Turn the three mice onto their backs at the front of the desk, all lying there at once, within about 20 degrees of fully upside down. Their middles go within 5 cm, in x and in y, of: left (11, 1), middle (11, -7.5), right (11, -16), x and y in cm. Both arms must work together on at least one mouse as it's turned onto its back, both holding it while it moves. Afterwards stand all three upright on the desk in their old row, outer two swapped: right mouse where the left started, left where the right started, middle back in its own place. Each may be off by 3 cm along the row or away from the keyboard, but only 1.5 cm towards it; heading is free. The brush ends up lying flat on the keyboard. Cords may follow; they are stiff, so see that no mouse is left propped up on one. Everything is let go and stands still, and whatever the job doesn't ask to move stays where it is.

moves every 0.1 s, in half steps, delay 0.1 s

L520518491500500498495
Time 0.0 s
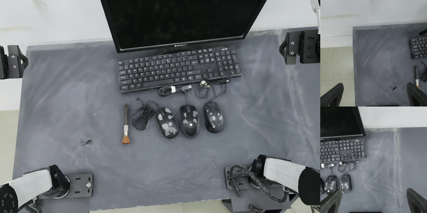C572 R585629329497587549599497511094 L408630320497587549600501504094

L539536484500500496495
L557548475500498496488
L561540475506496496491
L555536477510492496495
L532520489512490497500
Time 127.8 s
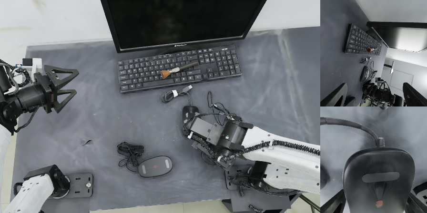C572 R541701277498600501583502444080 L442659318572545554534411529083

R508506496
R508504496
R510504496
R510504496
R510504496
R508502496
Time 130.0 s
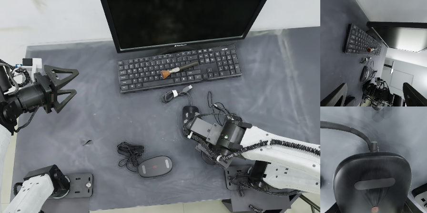C572 R542702277500600500583500444061 L442659318572545554534411529083

R498498500500500502488
R498498500500500502488
R498478502504500510490
R496456502511500520490
R494428502515496531490
R494414502516492537490
R496436500509492526490
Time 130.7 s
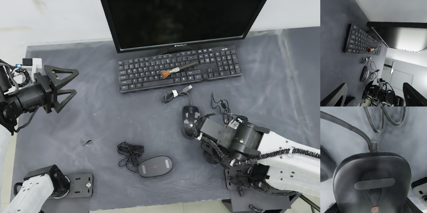C572 R542694277485599507582516446061 L442659318572545554534411529083

R488432505509488528490
R478422507510484534490
R470404509514480545490
R466392510518476553490
R466390508518472553490
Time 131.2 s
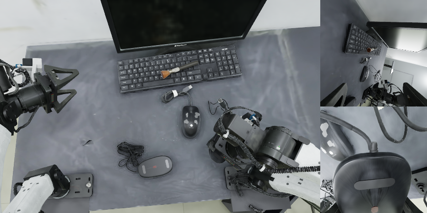C572 R542682277465593512580536452061 L442659318572545554534411529083

R466390506518470553490
R460390508519468555490
R454390506521466557490
R442398509525464559490
R431404513527462561490
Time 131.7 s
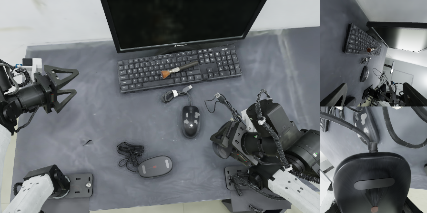C572 R541668279441580512571559461061 L442659318572545554534411529083

R417412522531464565490
R405416534533466569490
R402424541535468568490 L526496491502506494500
R402424545535470568490 L553492484504514490500
R410422546533474565490 L579488472507520484500
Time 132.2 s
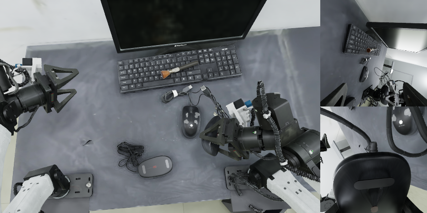C572 R529663281418558506555580476061 L444657318573543553533410528083

R416422542531476561490 L592490464507524480500
R424420538531480557490 L590490464507522478500
R441426527528484545490 L561492479505514484500
R445424523528484543490 L559490481505514484506
R447426520526482543490 L567488479507516482506
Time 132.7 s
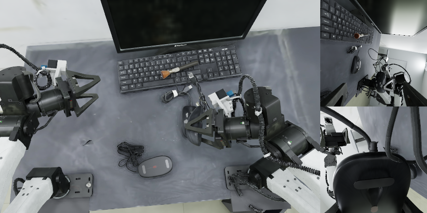C572 R520659286408539504538591486061 L459655313584533544527406520085

R445432521524482545490 L585490470509522480500
R445434519524482545490 L587488470509520480500
R447428516528482545490 L583482476513516479500
R451420514530482545490 L577482484513512479500
R455420512530482545490 L574486489511510479500
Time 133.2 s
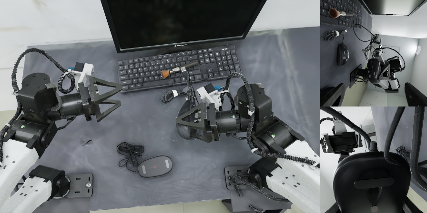C572 R512658290403525499525596489061 L478653305595519525517402511088

R458424508528484541490 L564488493509506482500
R464426504528484539490 L556488495509504484500
R470428501528486535490 L546488498509502486500
R476434499525488531490 L534492500509498488500
R480438497523488529490 L526496501508498490505
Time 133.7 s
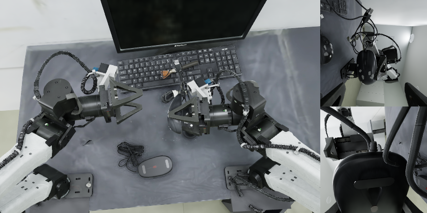C572 R508655293401513496514599494061 L490651302598510516509401507088

R482444495521488525490 L522500501506496492505
R482450493521490523490 L520504501504496494500
R484450493521490521490 L518506499504496494500
R486452493519490521490 L516506499504496494500
R486454495519492521490 L516508499502496496500
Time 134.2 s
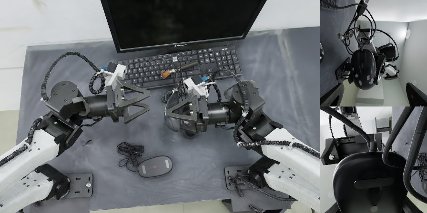C572 R506653293401508495509600496061 L494649301599505512504400503092

R486456493519492521490 L516508499502496496500
R488458491519492519490 L510510502502494498500
R490456492517492517490 L504510504500492498500
R492458492517494515490 L500508504500492498500
R494458492517494515490 L500510504500492500500
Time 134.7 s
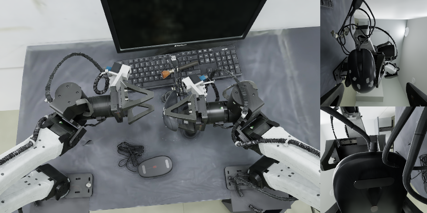C572 R505653294400506494506600497061 L496648301599503511503400502092

R494460492517494515490 L500512504500492500500
R494462494517494513490 L500514504498492500500
R494466496515496511490 L500512504498492500500
R496472498512498509490 L500510504
R498474500510498508490 L500504504
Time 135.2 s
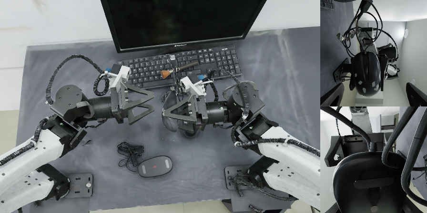C572 R504650292400503491503600501061 L496650301599503514502400503092

R498480502508500506490
R498486504504500504490
R498488504
R498492504
R500496504
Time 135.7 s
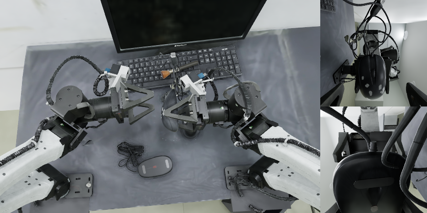C572 R504648292400500491500600504061 L496650301599503515502400503092

hold
hold
hold
L520500497500508506500
L534500496500512510500
L544498498501514514500
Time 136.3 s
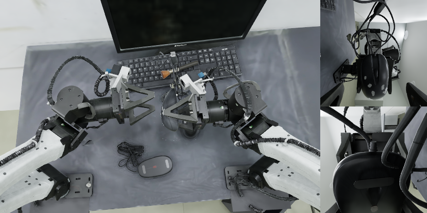C572 R504648292400500491500600504061 L498652301599505513504400505092

L534490502503510512500
L528490503502508510500
L522498503501506512500
L524500503501506512500
L522496505502506510500
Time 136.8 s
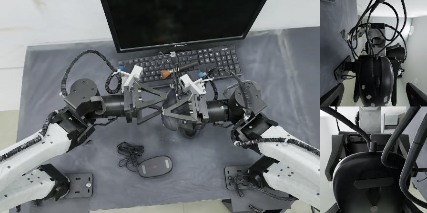C572 R504648292400500491500600504061 L504651300599509507509401504092

L522496505502506510500
L520496507502506510500
L520494505502506510500
L514492503502504508500
L508494504502504506500
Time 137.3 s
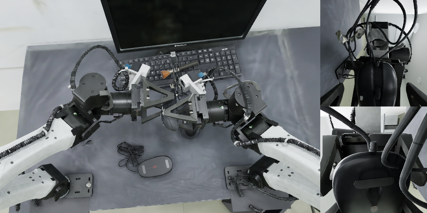C572 R504648292400500491500600504061 L507651300599513503513401504092

L504494504
L504492504
L504490504
L504488506
L502490504
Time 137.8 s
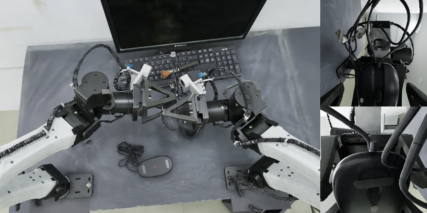C572 R504648292400500491500600504061 L508651301599514503514401504092

hold
hold
hold
hold
hold
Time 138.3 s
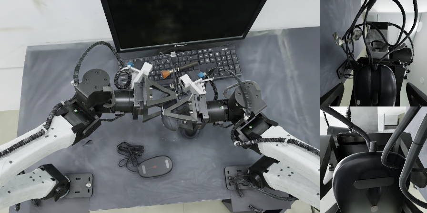C572 R504648292400500491500600504061 L508651301599516503516401503092

hold
L500496500500500498460
L502498500500500498460
L500498500500500498473
L500496500500500498490
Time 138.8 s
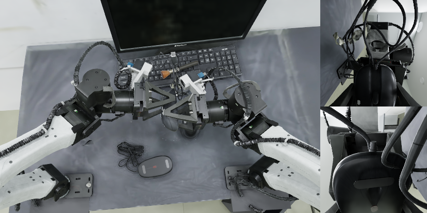C572 R504648292400500491500600504061 L508651301599516503516401503058

L500496500500500498490
L502496500500500498491
R500500500500500500524
R500500500500500500524
R500500500500500500517
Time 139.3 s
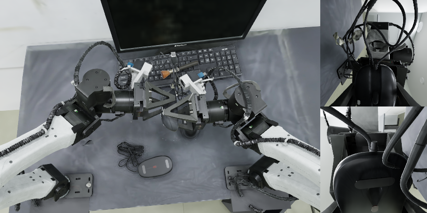C572 R504647292400500491500600504084 L508651301599516503516401504058

L500494500
L500494500
L500494500
R520502501504508502500 L500496500
R542502504508518506500
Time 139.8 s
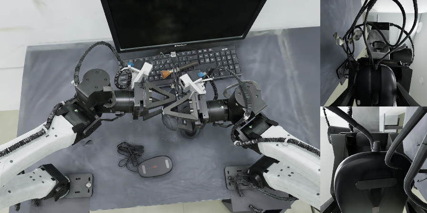C572 R504647292400500491500600504084 L508651301599515503515401504058

R569506513510528504500 L496504500498496506490
R585516520508534500500 L490510500495494512490
R577524522504532496500 L488514503493492516490
R571540529495526488500 L482518503491488524490
R568554535487524481500 L478518503489484531490
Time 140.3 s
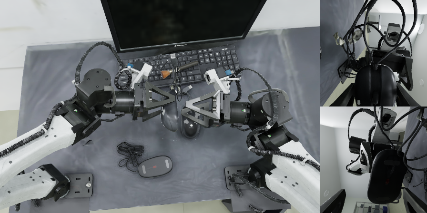C572 R519644297401496511498599514084 L507652301598520504520402508058

R560556533483520479500 L478520503489484531490
R560548531483518479500 L474530501488482537490
R560536533485518479500 L472540499484482541490
R551526528491516482500 L474538497486484539490
R553532526489516480500 L472536495486484539490
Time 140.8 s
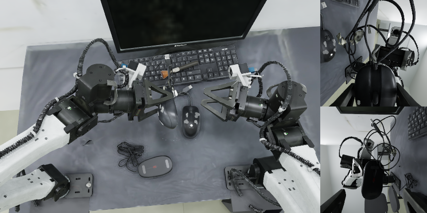C572 R532649308405509530511599505084 L504655303592536511534408518058

R557538527485516481500 L468538493484484539490
R557534529487516481500 L468534491486486537490
R559538529485516481500 L466534492486486539490
R559540527485518481500 L465536490484486541490
R559534527487518481500 L467536490484486539490
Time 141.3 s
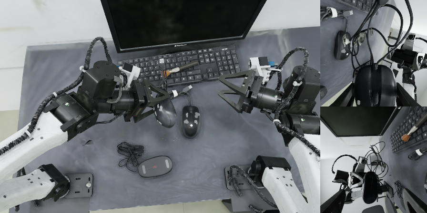C572 R544653317412522543522597495084 L501658303583553516547417529058

R555532525487518481500 L464546492480484545490
R553530526489518480500 L458558492476482551490
R537528514491512484500 L454564492471478555490
R522524503493508488500 L449564488469476558490
R508518494496502492500 L445564487469474560490
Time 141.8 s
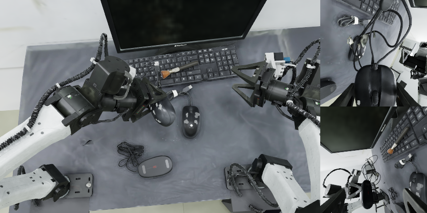C572 R552656322419532549529595488084 L497663305566573518561434543058

R506514496496502494500 L441564485469474560490
R506510496 L441568483469474562490
R506510498 L441570479467474562490
R506508498 L449574474467474562490
R504506498 L453576470467474562490
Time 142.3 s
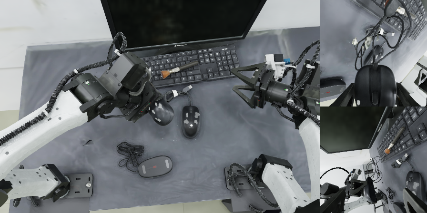C572 R553658322420534549531594486084 L495670306545588515568456558058

L456580468469474564490
L456580468469472564490
L460588468471474561490
L462594466473476557490
L460582466476480551490
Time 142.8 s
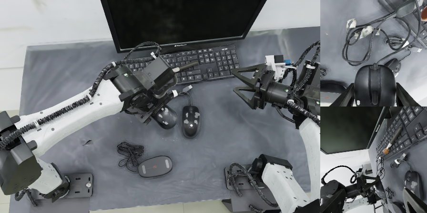C572 R553658321420535549532594486084 L497684304520598505568482572058

L462572468482486543490
L465558474488490537490
L467552476490492533490
L471548479491494528490
L473540481493496524490
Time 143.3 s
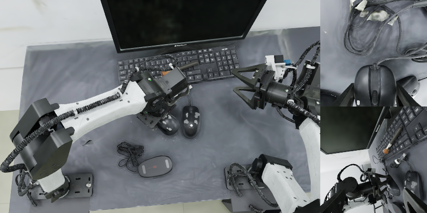C572 R553658321420535549532594486084 L498696302508600499565495576058

L473526485495496520490
L475522485495498520490
L477522483495498520490
L479524483495500520490
L479524483495500520490
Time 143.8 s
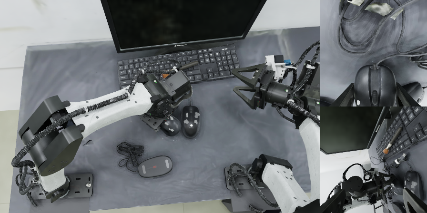C572 R553658321420535549532594486084 L500699302508600500564495577058

L479522485495500520490
L479520485495500520490
L475518483495500520490
L471514483495500520490
L467512484495498518490
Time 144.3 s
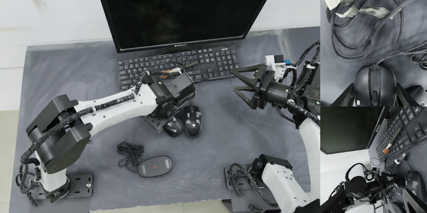C572 R553658321420535549532594486084 L502701302507600500564496577058

L467510484495498518490
L465510484495500520490
L465510482493500520490
L465510482493500520490
L465508482493500518490
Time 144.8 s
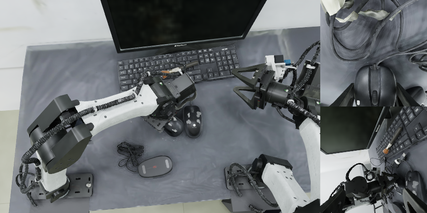C572 R553658321420535549532594486084 L502702302506600500564496577058

L467504482493500516490
L473502483493500512490
L479502487494500508490
L488500491496500506490
L494500494
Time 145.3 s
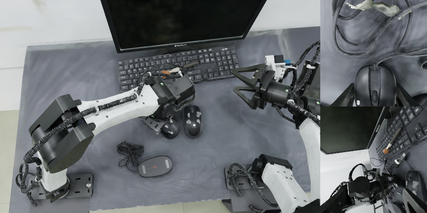C572 R553658321420535549532594486084 L498702301500600498564502577058

L496500496
hold
hold
hold
L502500500500500498519
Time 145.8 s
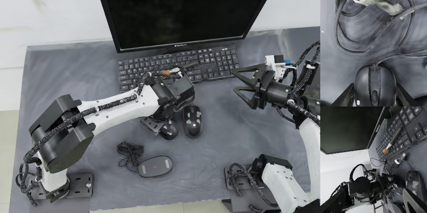C572 R553658321420535549532594486084 L498702300498600497564503577058

L502500502500500498519
L502500500500500498513
hold
hold
hold
